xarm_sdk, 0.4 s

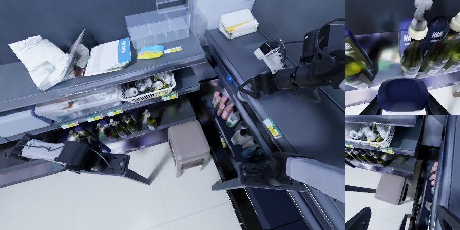R 280 -231 690, 50 47 -73, 58 -81 -13, 92. L 165 579 183, 85 13 -51, 18 -98 5, 55. Camera -84 -1 1078, 49 8 -87, 8 -100 -5
right.set_servo_cartesian([279.5, -231.3, 690.1, -169.9, -42.3, 28.8])
right.set_gripper_position(850)
left.set_servo_cartesian([165.2, 578.6, 183.0, 174.4, -59.5, 15.1])
left.set_gripper_position(504)

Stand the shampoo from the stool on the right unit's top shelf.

right.set_servo_cartesian([290.7, -183.2, 664.5, -170.8, -53.0, 43.3])
left.set_servo_cartesian([196.6, 524.8, 223.6, 178.2, -65.4, -6.0])
left.set_gripper_position(126)
